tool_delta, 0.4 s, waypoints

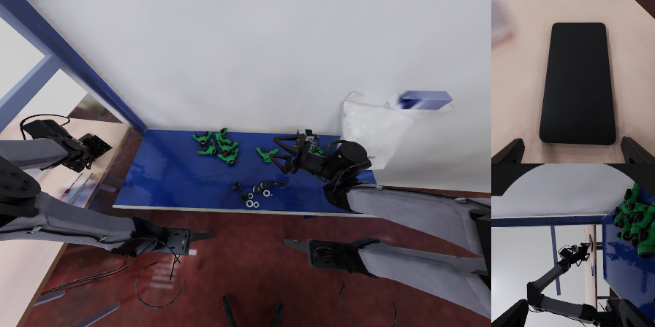R 88 371 234, -89 2 45, 1 100 -3, 91. L -647 485 288, -58 72 38, 56 2 82, 92. Camera 562, -1 90 44, 100 2 0

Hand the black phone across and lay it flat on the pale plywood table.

R500500500500500500501 L508505485498504499501
